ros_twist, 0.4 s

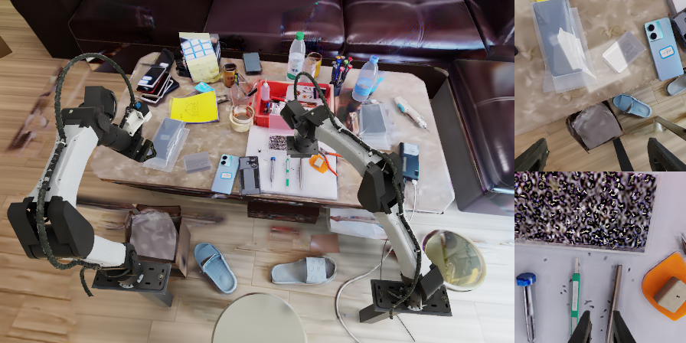R 424 -75 74, 22 4 -98, 9 -100 -2, 20. L 311 396 218, 39 -20 -90, -41 -91 3, 86. Camera -198 31 944, 53 3 -85, 7 -100 1

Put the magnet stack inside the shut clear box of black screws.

right_twist: {linear: {x: 0.012, y: 0.071, z: 0.020}, angular: {x: 0.15, y: -0.36, z: 0.40}}
right_gripper: {position: 0.020}
left_twist: {linear: {x: 0.100, y: -0.104, z: -0.187}, angular: {x: 0.00, y: -0.02, z: -0.94}}
left_gripper: {position: 0.085}
